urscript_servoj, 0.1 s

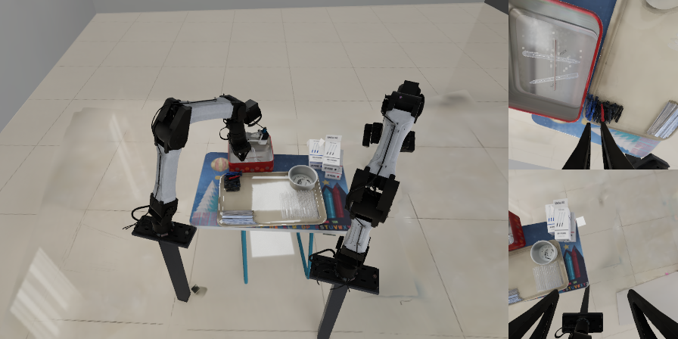R joints -13 76 97 -83 -5 -12, 275 -356 311, 49 -2 -87, 1 -100 2, 95. L joints -29 107 89 -65 0 26, 331 125 112, 10 -6 -99, -82 -57 -5, 15. Camera -599 -182 953, 71 19 -68, 26 -96 0
servoj([-0.2209, 1.3204, 1.6983, -1.4484, -0.0892, -0.2101]) # right
rq_move(0) # right
servoj([-0.5103, 1.8745, 1.5527, -1.1310, 0.0050, 0.4484]) # left
rq_move(215) # left

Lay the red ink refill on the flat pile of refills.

servoj([-0.4507, 1.9902, 1.7217, -1.1765, 0.0443, 0.5761]) # left
rq_move(202) # left
